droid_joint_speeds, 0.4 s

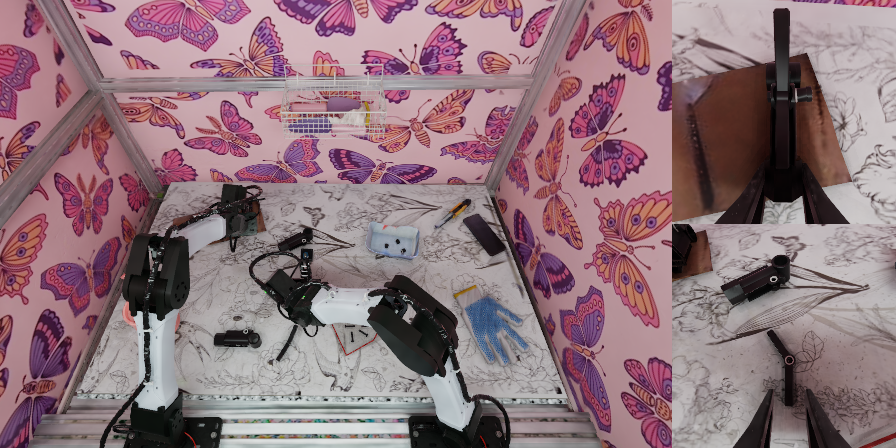R joints 57 117 74 -15 38 48, 344 28 47, 73 0 -69, -3 -100 -3, 26. L joints -10 131 95 -19 -9 -11, 563 236 27, 59 5 -81, 8 -100 -1, 30. Camera -116 -51 884, 62 0 -78, 0 -100 -1

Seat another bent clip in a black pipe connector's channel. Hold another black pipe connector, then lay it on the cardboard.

[0.00, 0.00, 0.00, 0.01, 0.00, 0.00, 0.71, 0.00, 0.00, 0.00, 0.01, 0.01, 0.00, 0.49]
